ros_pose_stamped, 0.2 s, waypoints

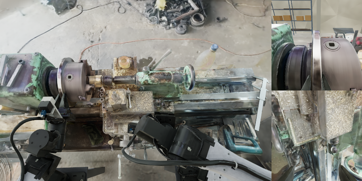R 196 -108 1161, 51 4 -86, 86 -10 50, 65. L 306 253 1183, 100 -1 -1, -1 -100 0, 13. Camera 70 -24 1766, 39 -1 -92, -4 -100 -1
right_pose: {position: {x: 0.1955, y: -0.1081, z: 1.1612}, orientation: {x: 0.713, y: 0.650, z: 0.209, w: 0.161}}
right_gripper: {position: 0.0646}
left_pose: {position: {x: 0.3064, y: 0.2533, z: 1.1827}, orientation: {x: 0.709, y: -0.002, z: 0.705, w: 0.004}}
left_gripper: {position: 0.0130}

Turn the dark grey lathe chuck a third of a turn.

right_pose: {position: {x: 0.1516, y: -0.0826, z: 1.1338}, orientation: {x: 0.565, y: 0.755, z: 0.232, w: 0.238}}
right_gripper: {position: 0.0636}
left_pose: {position: {x: 0.2936, y: 0.2546, z: 1.1791}, orientation: {x: 0.701, y: -0.003, z: 0.713, w: -0.003}}
left_gripper: {position: 0.0361}
